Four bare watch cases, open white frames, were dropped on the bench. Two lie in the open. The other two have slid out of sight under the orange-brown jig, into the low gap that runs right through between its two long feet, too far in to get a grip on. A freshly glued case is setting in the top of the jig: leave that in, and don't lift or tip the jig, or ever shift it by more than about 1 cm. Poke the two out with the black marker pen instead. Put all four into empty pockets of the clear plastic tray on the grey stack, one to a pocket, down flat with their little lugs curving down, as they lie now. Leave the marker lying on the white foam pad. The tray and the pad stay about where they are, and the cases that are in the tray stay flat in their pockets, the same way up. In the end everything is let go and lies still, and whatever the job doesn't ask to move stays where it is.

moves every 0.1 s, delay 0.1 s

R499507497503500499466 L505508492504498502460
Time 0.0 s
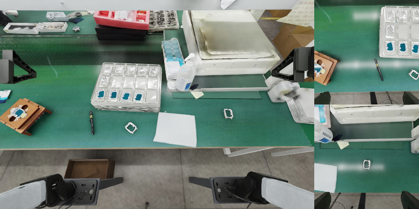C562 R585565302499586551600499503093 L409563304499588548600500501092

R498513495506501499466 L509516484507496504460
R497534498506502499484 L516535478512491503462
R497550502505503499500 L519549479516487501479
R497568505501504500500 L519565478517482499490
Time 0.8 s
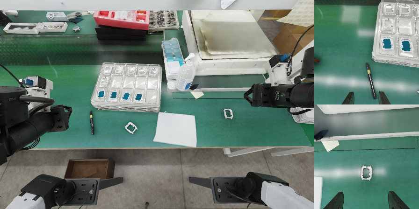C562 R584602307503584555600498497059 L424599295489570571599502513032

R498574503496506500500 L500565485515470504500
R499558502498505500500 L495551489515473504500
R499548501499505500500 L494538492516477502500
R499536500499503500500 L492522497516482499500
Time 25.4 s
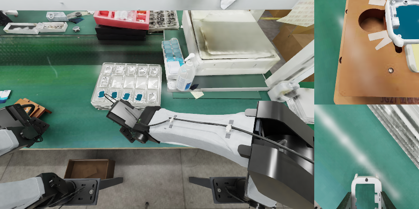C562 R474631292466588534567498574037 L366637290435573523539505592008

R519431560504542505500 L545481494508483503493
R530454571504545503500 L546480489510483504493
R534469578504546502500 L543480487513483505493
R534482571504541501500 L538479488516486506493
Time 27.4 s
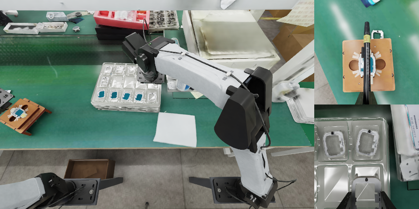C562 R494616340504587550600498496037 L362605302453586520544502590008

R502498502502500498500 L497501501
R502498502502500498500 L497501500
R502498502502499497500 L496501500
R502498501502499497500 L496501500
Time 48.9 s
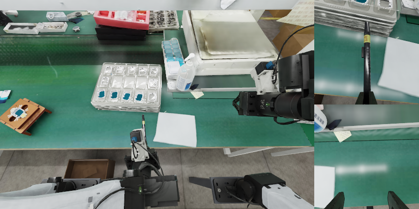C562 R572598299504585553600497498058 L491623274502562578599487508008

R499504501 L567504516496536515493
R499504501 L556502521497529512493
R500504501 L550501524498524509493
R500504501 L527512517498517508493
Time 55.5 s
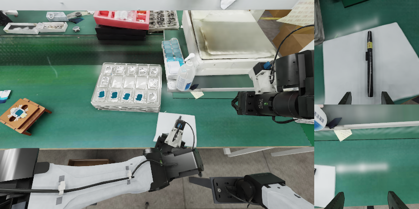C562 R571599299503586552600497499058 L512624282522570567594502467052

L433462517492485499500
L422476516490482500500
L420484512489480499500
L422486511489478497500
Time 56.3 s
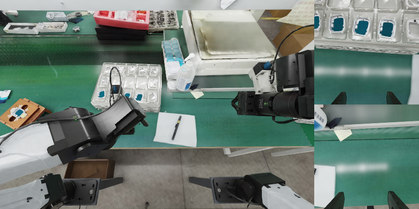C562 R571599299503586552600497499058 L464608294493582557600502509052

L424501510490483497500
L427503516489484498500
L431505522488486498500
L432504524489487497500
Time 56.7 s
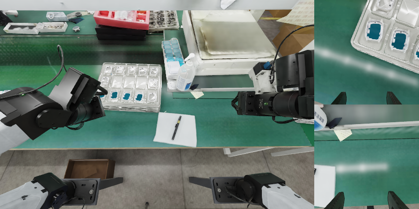C562 R571599299503586552600497499058 L433608302480588542592502540052

L433500526491489496500
L432498526493489495500
L432498528493489495500
L433500529493489494500
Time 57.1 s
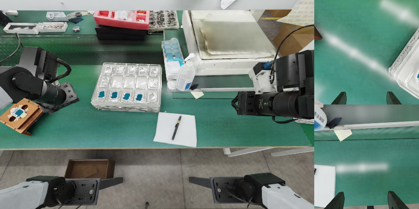C562 R571599299503586552600497499058 L411609311476592530582503557052

L433500530494489494500
L435501533496487493500
L436501537497485493500
L437503539497485493500
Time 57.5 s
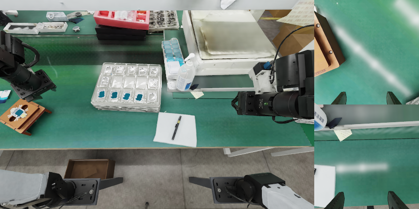C562 R571599299503586552600497499058 L386610321476596518570504571052

L437505540498485493500
L437506531498488494500
L438508522499490495500
L441510510500492496500
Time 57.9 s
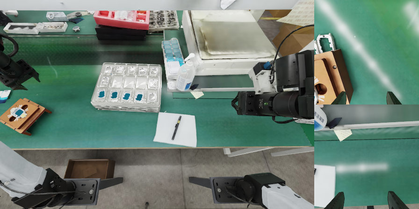C562 R571599299503586552600497499058 L363613333480598509558504582052

L444512503500493497500
L452515497499496497500
L458518495499498496500
L472525486497500494500
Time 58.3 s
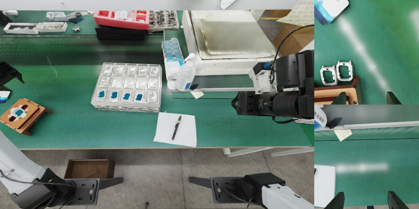C562 R571599299503586552600497499058 L343617334482598505549504587052

L481530478496501492500
L492528477496501492500
L498527480496502491500
L505527487496502492500
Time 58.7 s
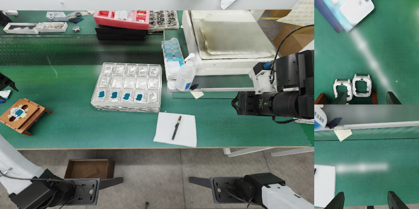C562 R571599299503586552600497499058 L334625327487599502548505588052

L508525493497502492500
L509520496497502494500
L508515498498501495500
L507510498498500496500
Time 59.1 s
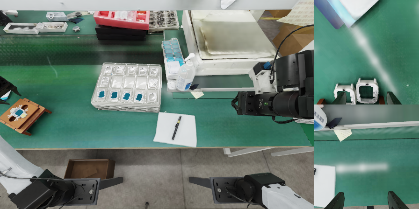C562 R571599299503586552600497499058 L334629325491600499549505587052

L507509498499500496500
L506508498499500497500
L506508498499500497500
L506507498499500497500
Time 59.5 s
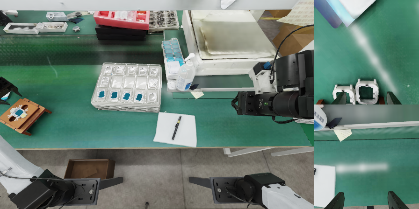C562 R571599299503586552600497499058 L335630325492600499549505587052

L506506498499500497500
L506506498499500497500
L506506498499500497500
L506506498499500497500
L506506498499500497500
L505505498
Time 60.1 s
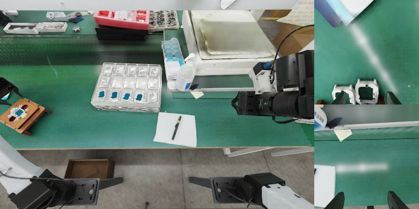C562 R571599299503586552600497499058 L335630324493600499549504587052

L503504499
L502502499
L502502499
L501502499
L501502499
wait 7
L503507499499500499493
L504513497498500498493
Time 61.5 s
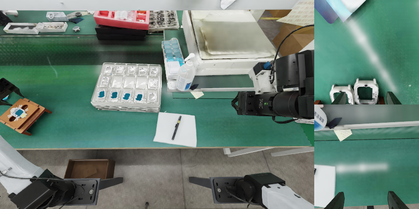C562 R571599299503586552600497499058 L336631324494600499549504587050

L504515498
L502514500
L502510500
L502506500
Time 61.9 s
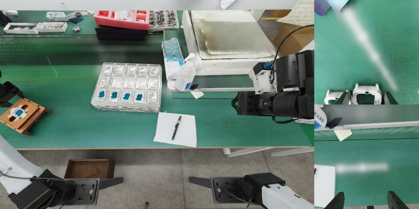C562 R571599299503586552600497499058 L337636323496600496550505587045

hold
L500497503
L499497503
L499497503
L499497503
L499497503
L499497503
L499497503
L499497503
L499497503
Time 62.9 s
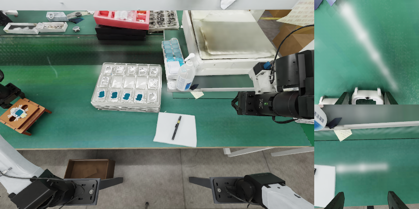C562 R571599299503586552600497499058 L338638322497600496550505587045

L500497502
L500497502
L500498502501499501486
L500499502501500501486
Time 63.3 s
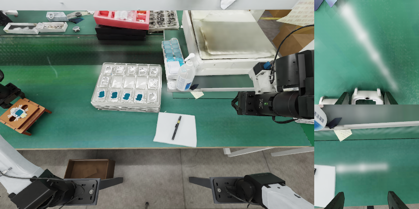C562 R571599299503586552600497499058 L338638323497600497550504587042

L500499500500500501493
L500499499500500501495
L487485505501500506495
L474472511502501512500
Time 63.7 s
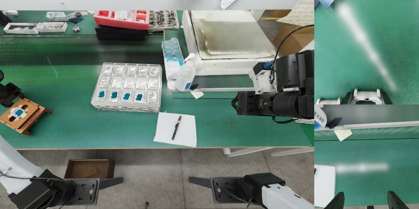C562 R571599299503586552600497499058 L338638323497600498550503587036

L481441537509503521506
L495419557515505527500
L530426551512511521500
L557428543510516517500
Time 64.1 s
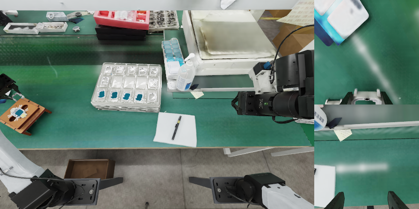C562 R571599299503586552600497499058 L333629333482598506553504585036

L573436522507518512500
L575447508506518510500
L580459502505520506500
L585464503506522503500
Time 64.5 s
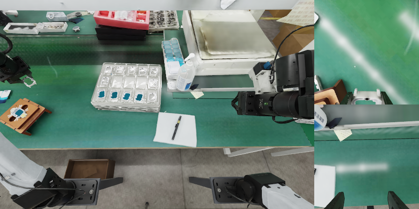C562 R571599299503586552600497499058 L357614342475595519568504573036

L587468504506523502500
L587471503505523502500
L586475500503524501500
L586478498502524500500
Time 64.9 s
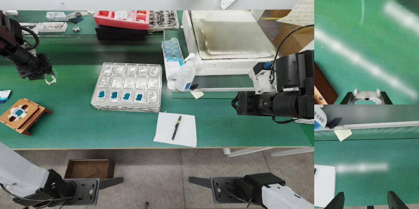C562 R571599299503586552600497499058 L385608342479594527584503554036

L585480498502524500500
L586481497502524500500
L583486502501521502500
L580491507500518503500
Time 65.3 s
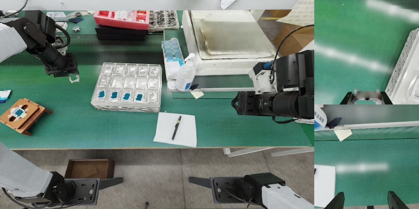C562 R571599299503586552600497499058 L412606343488594531596503529036

L580492509501517503500
L580493512501516502500
L576496509500513502500
L572496509501510501500
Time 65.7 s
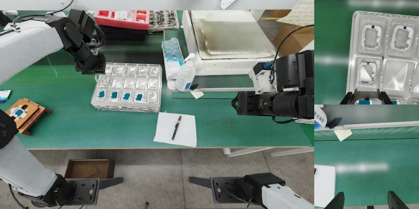C562 R571599299503586552600497499058 L440607344494595530600504505036

L500500500500500500500
L500500500500500500500
L504499500
L502499500
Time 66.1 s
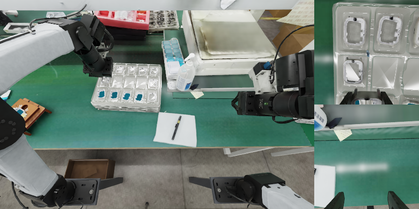C562 R571599299503586552600497499058 L443610342495596527600505503036

L511497505501502500500
L520495509502504499500
L526496513502505499500
L529496515502506499500
L525496514502505499500
L520497512502504499500
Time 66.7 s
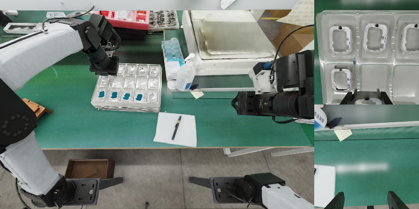C562 R571599299503586552600497499058 L449611346497596528600504498036

L510500505500502499500
L502502500499501500500
hold
hold
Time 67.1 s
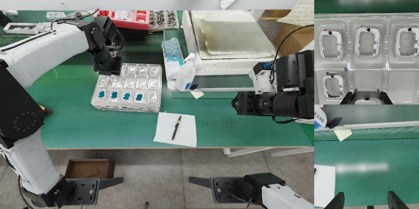C562 R571599299503586552600497499058 L451613347497596527600504497036

hold
L502499500
hold
L502507499499500500500
L502514498
L502519498
L502521497
L502513498
L502508498
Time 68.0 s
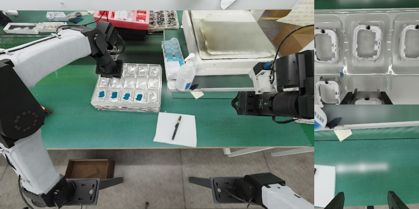C562 R571599299503586552600497499058 L451618347497596527600504497036

L502503499
L503502499
L503503499
L503503499
L503502499
L502502499
L503503499
L503502499
L502502499
L502503499
L502502499
L503502499
L503502499
L503502499
L502502499
L502502499
L502502499
L503502499
L503502499
L502502499
L502501499
L502501499
L502501499
L503502499499500500514
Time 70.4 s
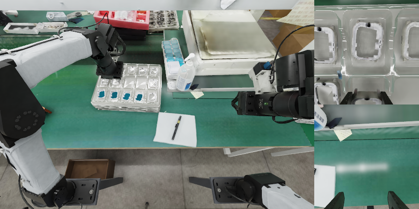C562 R571599299503586552600497499058 L451619347497596526600504497036

L504504499
L504503499500500500496
L504502499500500500490
L504483495502499500500
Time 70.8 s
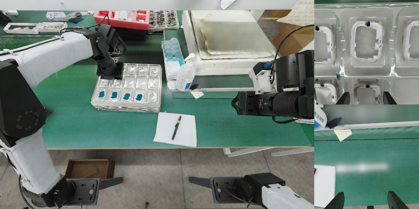C562 R571599299503586552600497499058 L451620347497597526600504497039

L504465491505499501500
L501456477509497500500
L498447467516496499500
L470449463516488500515
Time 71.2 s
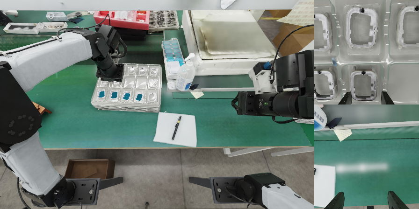C562 R571599299503586552600497499058 L452616341497596526600504496039

L444458464513481501515
L428476474506478500507
L418488482502476499500
L417496495499475499500
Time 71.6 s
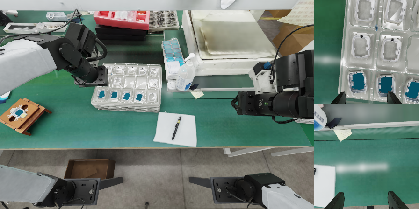C562 R571599299503586552600497499058 L437607330493594535599503512053

L418498502498475498500
L418499502498472498500
L418500501498469497500
L419501500499468497500
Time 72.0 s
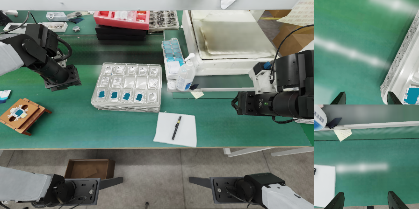C562 R571599299503586552600497499058 L409609328484595526591504540053

L418501501499467497500
L418501504499469497500
L418501508499471497500
L419500515500475497500
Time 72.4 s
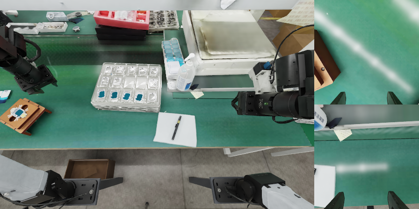C562 R571599299503586552600497499058 L382613328480597514573505569053

L420499521500478497500
L424501517500483497500
L426504510501487497500
L433507498501490497500
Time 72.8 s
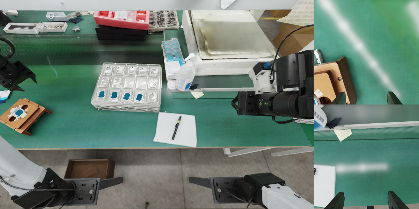C562 R571599299503586552600497499058 L357616334482598506555505583053

L437509490501493498500
L450510480500496497500
L460510473499498496500
L476514466496500493500
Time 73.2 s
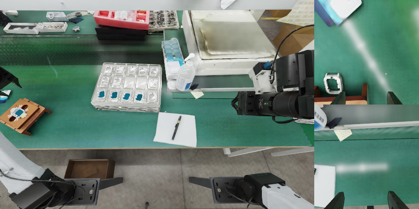C562 R571599299503586552600497499058 L338622329487599502547504588053

L486518463495501491500
L490514471496501492500
L493510477497501493500
L496509484498501493500
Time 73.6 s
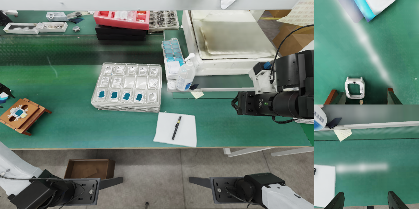C562 R571599299503586552600497499058 L333626319495600497546505589053

L498509489498500494500
L499509492499500495500
L500509494499500497500
L499504495
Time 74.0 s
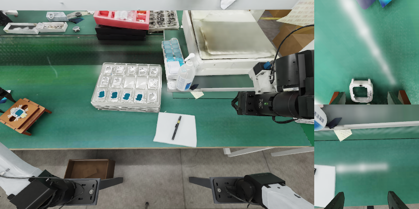C562 R571599299503586552600497499058 L334631315502600493547505588053

L500503494
L498501495
L498500496
L498500496
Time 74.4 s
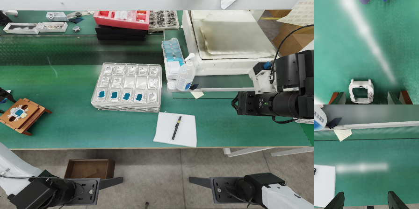C562 R571599299503586552600497499058 L334631314503600493547505588053

L497500496
L498500496
L498500496
L498500496
L498500496
L498500496
L498500496
L498500496
L498500496
L498500497
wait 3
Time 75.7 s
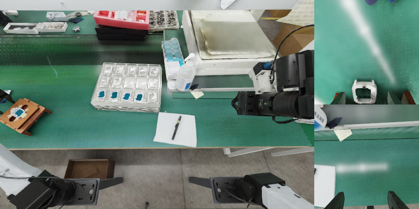C562 R571599299503586552600497499058 L334632314504600493546505588053

hold
L503505497499497497500
L506510493498495494500
L506513493498495495500
L504513495498496497500
L505510497499497499500
L503508499
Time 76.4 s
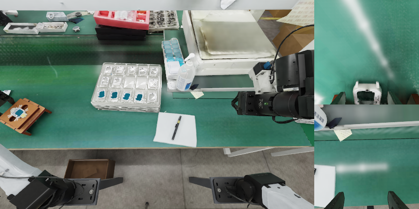C562 R571599299503586552600497499058 L335635311509599491545504589053

L504503499
L504497499
L505497498
L504497499
